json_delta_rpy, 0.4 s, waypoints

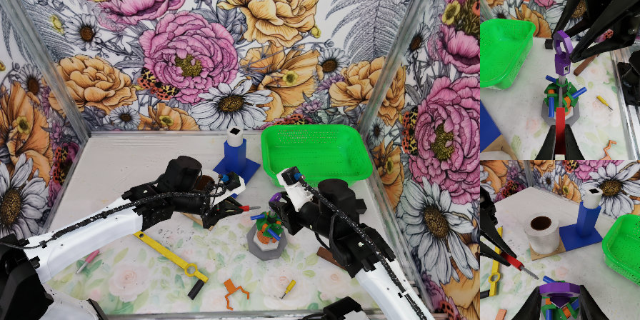R 249 -155 257, 68 57 -46, 63 -77 -2, 37. L 243 -54 229, 14 -85 -51, -99 -16 0, 8. Camera -145 -50 876, 65 -1 -76, -2 -100 0

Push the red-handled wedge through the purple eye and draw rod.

{"right": {"position": {"x": 0.6, "y": 3.1, "z": 28.9}, "rotation": {"roll": 2.8, "pitch": -4.8, "yaw": 0.7}, "grip": 0.00}, "left": {"position": {"x": -0.1, "y": -0.1, "z": 0.1}, "rotation": {"roll": -0.1, "pitch": 0.0, "yaw": 0.0}, "grip": 0.00}}
